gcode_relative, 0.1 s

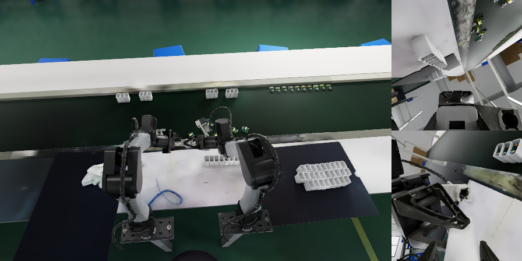R 330 16 164, 19 94 -28, 37 -34 -87, 44. L 337 39 159, 17 -84 -52, 90 -8 42, 35. Camera -157 8 984, 56 -3 -83, -7 -100 -1

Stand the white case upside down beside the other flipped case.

T1 G91 G1 X5.2 Y-9.3 Z2.5 A-3.1 B-0.7 C-0.1 S45.4
T2 G91 G1 X2.0 Y7.6 Z0.3 A3.4 B-1.2 C-0.3 S0.0
